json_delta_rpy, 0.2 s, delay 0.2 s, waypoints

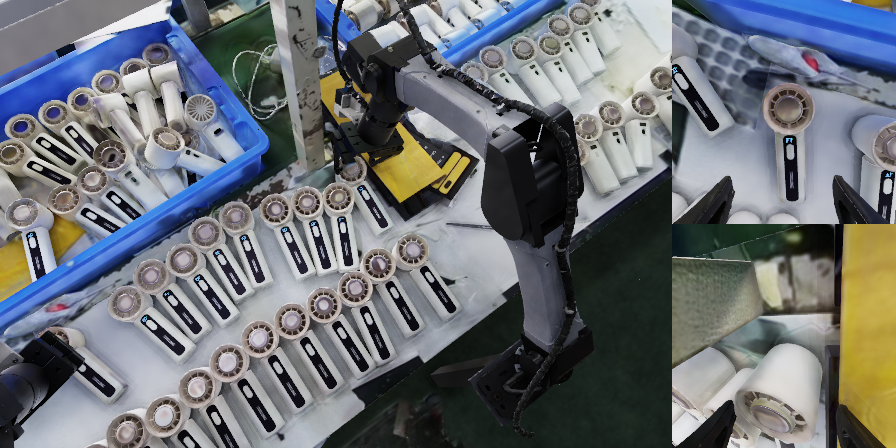R 454 -245 56, 3 33 -94, -17 -93 -33, 73. L 408 333 116, 40 12 -91, 29 -96 0, 73. Camera 150 1 761, 30 -20 -93, -56 -83 -1

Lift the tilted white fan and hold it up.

{"right": {"position": {"x": -2.6, "y": -0.4, "z": -2.0}, "rotation": {"roll": 0.1, "pitch": 0.7, "yaw": -0.2}}, "left": {"position": {"x": -0.9, "y": 0.7, "z": 3.6}, "rotation": {"roll": 0.2, "pitch": -0.9, "yaw": 0.7}}}
